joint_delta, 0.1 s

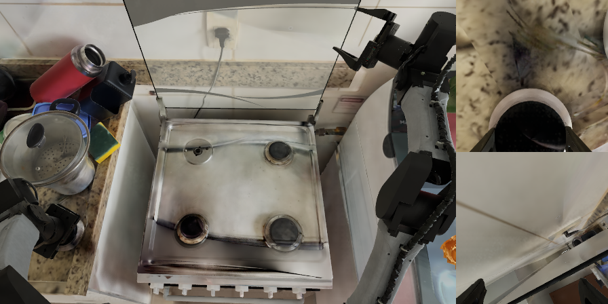R joints -17 137 126 2 -64 117, 628 -258 287, 67 74 -6, -45 34 -83, 89. L joints 39 83 43 -35 -1 -26, 214 407 32, 19 18 -97, 90 -43 10, 65. Camera 35 -4 779, 48 2 -88, 3 -100 -1

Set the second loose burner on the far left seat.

R500500500500500500499 L505380492397540506493
